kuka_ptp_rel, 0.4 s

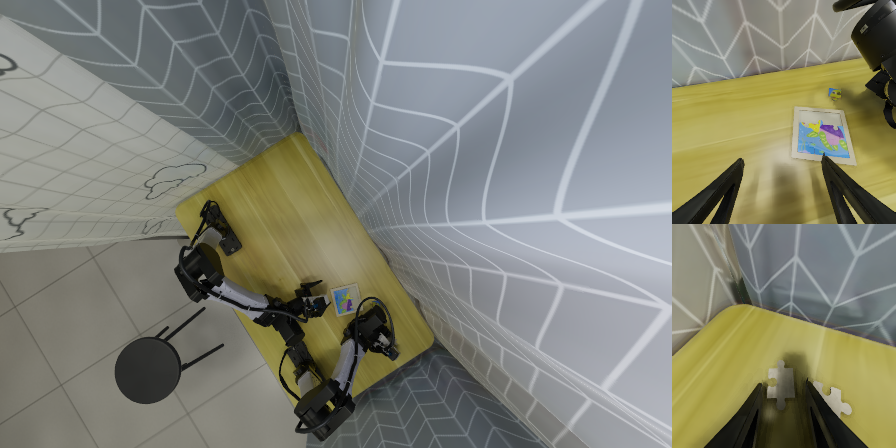R joints 11 104 39 -7 56 68, 317 -393 21, 33 -78 -53, -92 -38 -1, 41. L joints -78 114 72 -18 -49 -51, 216 -96 85, 82 -17 -55, -21 -98 -1, 77. Camera 368 55 1078, 2 3 -100, 84 -54 0

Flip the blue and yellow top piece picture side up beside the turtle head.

R: PTP_REL {A1 -0.19, A2 1.48, A3 -0.32, A4 0.48, A5 -1.46, A6 0.28}
R: GRIP(39.9)
